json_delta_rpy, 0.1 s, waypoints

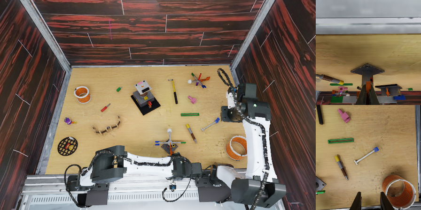R 238 -340 227, 37 -3 -93, -7 -100 0, 26. L 91 -92 61, 49 0 -87, 2 100 1, 5. Camera -108 -8 936, 50 -3 -86, -3 -100 1

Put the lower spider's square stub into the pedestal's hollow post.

{"right": {"position": {"x": 0.1, "y": 0.0, "z": -0.2}, "rotation": {"roll": 0.3, "pitch": -0.2, "yaw": 0.4}, "grip": 0.28}, "left": {"position": {"x": 0.1, "y": -1.1, "z": -1.0}, "rotation": {"roll": -0.6, "pitch": 0.2, "yaw": 0.4}, "grip": 0.00}}
